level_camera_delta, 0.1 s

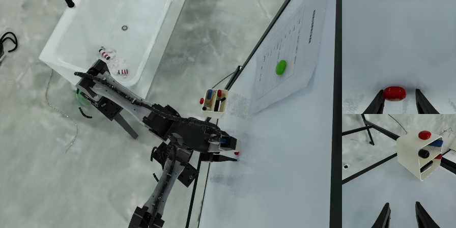R 136 934 194, 50 74 46, 19 -61 77, 38. L 190 658 68, 94 27 -22, -23 0 -97, 46. Camera 1976, 0 96 27, 100 0 0

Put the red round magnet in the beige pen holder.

R500500500500500500499 L503502503500500500495
